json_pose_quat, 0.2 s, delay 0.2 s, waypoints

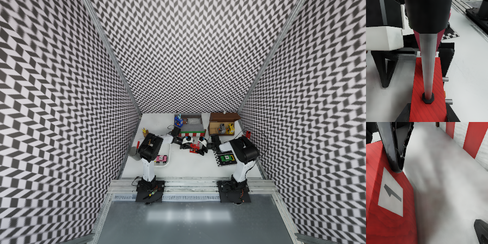R 311 -70 19, 22 83 -52, 94 -33 -12, 105. L 291 -2 72, -18 -89 -42, -98 19 0, 34. Camera -112 59 896, 63 1 -77, 0 -100 -1
{"right": {"position": [0.311, -0.070, 0.019], "rotation": [0.326, -0.728, -0.480, -0.367], "gripper": 0.105}, "left": {"position": [0.291, -0.002, 0.072], "rotation": [0.417, 0.535, -0.650, 0.342], "gripper": 0.034}}

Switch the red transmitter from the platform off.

{"right": {"position": [0.320, -0.050, 0.025], "rotation": [0.325, -0.724, -0.480, -0.373]}, "left": {"position": [0.290, -0.003, 0.074], "rotation": [0.417, 0.533, -0.649, 0.349], "gripper": 0.000}}
